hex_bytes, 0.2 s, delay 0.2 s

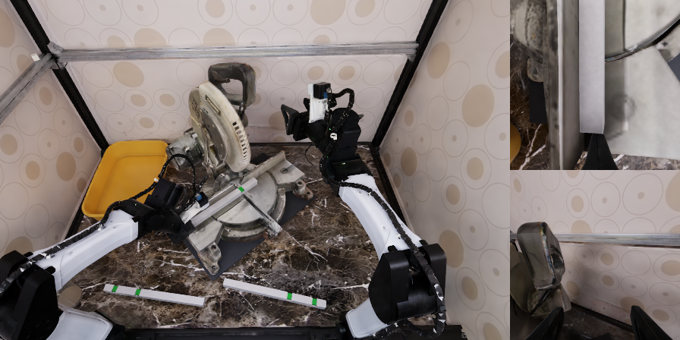R 104 471 613, -44 -4 89, 89 8 45, 64. L -210 770 425, 23 90 37, 64 14 -75, 0. Camera 882, -1 77 64, 100 1 0

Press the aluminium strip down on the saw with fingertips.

8FB71889B8D88457DB554800800800800800800FFF
